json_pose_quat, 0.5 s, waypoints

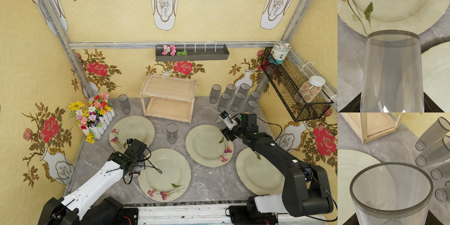R 389 -247 137, 72 22 -66, 54 -77 33, 65. L 217 236 82, 40 9 -91, 17 -98 -2, 65. Camera -125 61 887, 64 0 -77, -2 -100 -1
{"right": {"position": [0.389, -0.247, 0.137], "rotation": [0.035, 0.847, 0.335, 0.412], "gripper": 0.065}, "left": {"position": [0.217, 0.236, 0.082], "rotation": [0.026, -0.974, -0.083, -0.209], "gripper": 0.065}}

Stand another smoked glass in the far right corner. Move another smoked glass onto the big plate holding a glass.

{"right": {"position": [0.504, -0.310, 0.149], "rotation": [0.010, 0.773, 0.109, 0.625], "gripper": 0.024}, "left": {"position": [0.200, 0.143, 0.087], "rotation": [-0.007, -0.971, 0.050, -0.232], "gripper": 0.024}}
